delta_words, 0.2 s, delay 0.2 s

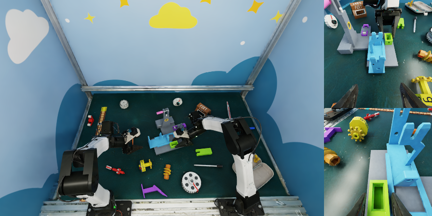R 93 870 439, -81 52 -28, -32 1 95, 41. L -113 808 415, 82 50 28, 31 2 -95, 65. Camera 906, 1 78 63, 100 -2 0

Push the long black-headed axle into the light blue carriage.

R right 1 up 1 away 1 tipaway 1 open 1 L right 0 tipaway 0 open 1
